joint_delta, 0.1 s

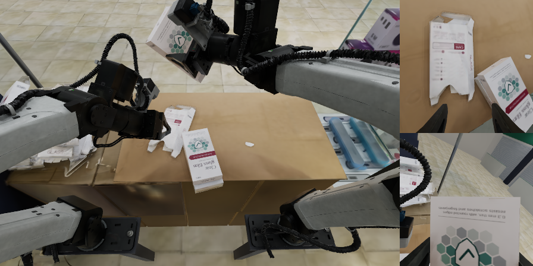R joints 27 79 58 9 -30 -34, 352 30 300, 53 83 -18, 79 -40 46, 77. L joints -23 64 40 -33 14 -15, 242 92 112, 39 -43 -81, -29 -90 33, 54. Camera -85 -5 555, 58 -3 -82, -2 -100 2

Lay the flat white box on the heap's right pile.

R518433457433598631497 L425443450500369495501
